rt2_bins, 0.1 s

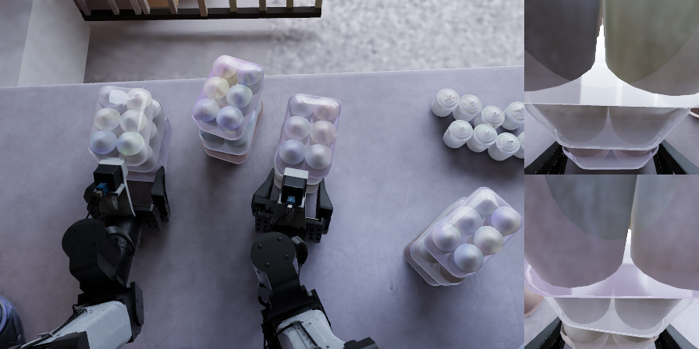R 530 -37 31, 96 -18 -24, -18 -98 0, 75. L 548 223 26, 96 -7 -28, -8 -100 1, 75. Camera 304 2 753, 31 2 -95, 0 -100 -2

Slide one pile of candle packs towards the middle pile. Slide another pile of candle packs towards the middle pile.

0 128 128 126 127 130 128 94 129 129 129 129 128 128 94
